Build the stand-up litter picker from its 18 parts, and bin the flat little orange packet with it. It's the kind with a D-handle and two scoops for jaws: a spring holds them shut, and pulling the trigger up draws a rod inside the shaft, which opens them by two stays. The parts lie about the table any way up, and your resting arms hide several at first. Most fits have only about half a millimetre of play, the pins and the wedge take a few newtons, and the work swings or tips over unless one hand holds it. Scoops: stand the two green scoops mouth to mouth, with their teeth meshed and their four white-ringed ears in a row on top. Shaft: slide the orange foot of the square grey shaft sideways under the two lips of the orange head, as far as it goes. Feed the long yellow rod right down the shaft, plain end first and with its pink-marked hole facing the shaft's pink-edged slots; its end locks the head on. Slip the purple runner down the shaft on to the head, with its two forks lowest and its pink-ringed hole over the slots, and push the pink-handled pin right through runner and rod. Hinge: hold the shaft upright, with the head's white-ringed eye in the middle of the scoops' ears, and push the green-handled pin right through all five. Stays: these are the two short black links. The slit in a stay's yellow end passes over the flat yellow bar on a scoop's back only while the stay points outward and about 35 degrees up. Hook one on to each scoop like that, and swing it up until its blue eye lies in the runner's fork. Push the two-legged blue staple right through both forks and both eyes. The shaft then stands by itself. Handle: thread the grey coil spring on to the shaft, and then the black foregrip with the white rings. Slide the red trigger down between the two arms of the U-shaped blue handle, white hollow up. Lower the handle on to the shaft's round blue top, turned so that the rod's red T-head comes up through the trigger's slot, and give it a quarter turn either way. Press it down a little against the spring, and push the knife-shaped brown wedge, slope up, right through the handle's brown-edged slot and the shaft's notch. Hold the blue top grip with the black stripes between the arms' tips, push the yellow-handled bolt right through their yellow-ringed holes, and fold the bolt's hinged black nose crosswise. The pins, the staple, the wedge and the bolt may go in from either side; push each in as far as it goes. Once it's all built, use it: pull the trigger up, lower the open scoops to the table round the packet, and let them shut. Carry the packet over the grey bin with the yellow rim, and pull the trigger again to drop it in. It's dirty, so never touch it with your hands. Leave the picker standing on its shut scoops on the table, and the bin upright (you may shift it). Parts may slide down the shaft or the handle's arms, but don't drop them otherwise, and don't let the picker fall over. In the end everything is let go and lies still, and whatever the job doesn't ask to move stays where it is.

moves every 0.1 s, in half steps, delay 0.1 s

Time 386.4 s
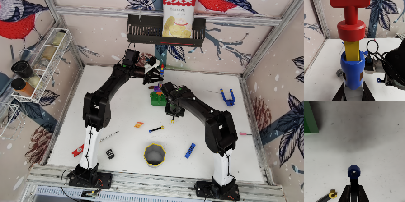C558 R536719363508598515597495478008 L517677398596526491491499400018

R476438512543452484492
R467442523546456481492
R458446532549460478492
R450450543551468476492
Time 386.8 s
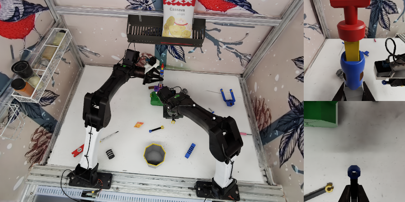C558 R532715362512594532599487501008 L517677398596526491491499400018

R447452548554474473492
R444452554557478473492
R444460554556480471492
R444470554554482470492
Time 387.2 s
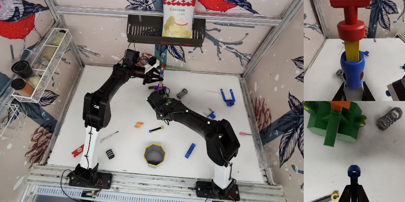C558 R523710367516583554596473512008 L517677398596526491491499400018

R444476551553482469492
R442474550556484469492
R440468550557484470492
R437464550559484471492
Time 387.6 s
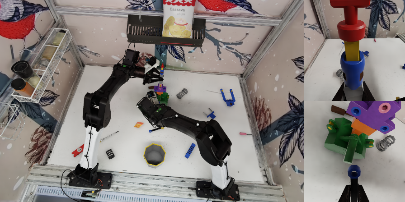C558 R514711372521567571588455516008 L517677398596526491491499400018

R437462550557484473493
R437460547557484473492
R435456545557484476492
R436454540556484477492
